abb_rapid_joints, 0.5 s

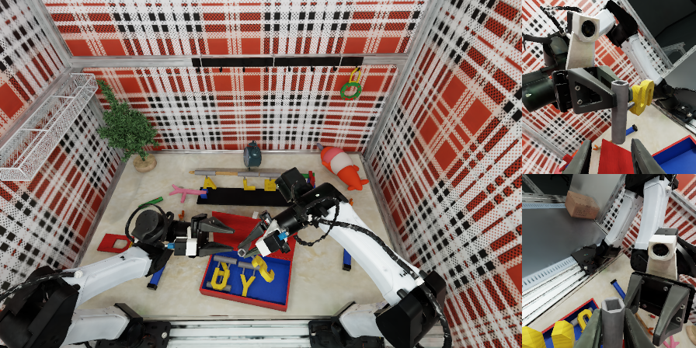R joints 33 79 78 -70 -70 -101, 130 -29 313, -41 85 -34, 68 53 50, 18. L joints -32 75 30 64 70 25, 164 18 289, -22 -97 11, -73 9 -68, 37. Camera -124 -61 882, 65 -1 -76, -1 -100 0
T_ROB_R: MoveAbsJ [32.9,79.0,78.3,-70.2,-69.6,-101.4], vmax, fine, tool0;
T_ROB_R: g_MoveTo 18.4;
T_ROB_L: MoveAbsJ [-31.6,75.1,30.1,63.8,70.4,24.8], vmax, fine, tool0;
T_ROB_L: g_MoveTo 37.4;

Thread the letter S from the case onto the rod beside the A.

T_ROB_R: MoveAbsJ [33.1,78.2,79.6,-70.4,-72.8,-102.5], vmax, fine, tool0;
T_ROB_R: g_MoveTo 13.9;
T_ROB_L: MoveAbsJ [-31.5,75.3,30.1,63.9,70.6,24.7], vmax, fine, tool0;
T_ROB_L: g_MoveTo 37.8;
